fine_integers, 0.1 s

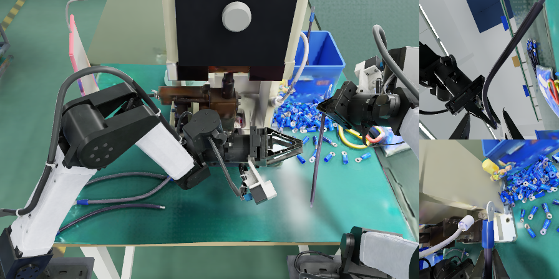R 290 -272 205, 69 41 -60, -10 -76 -64, 7. L 211 -205 171, -12 -98 16, 39 -20 -90, 34. Camera -252 -15 708, 67 -2 -74, -2 -100 2
29034,-27189,20479,-23320,4589,-8864,691,21064,-20503,17124,5118,18279,-22159,3368

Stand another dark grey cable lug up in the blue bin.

32670,-27943,24068,-23201,4494,-10136,0,21866,-17184,17559,2605,19869,-22152,3432
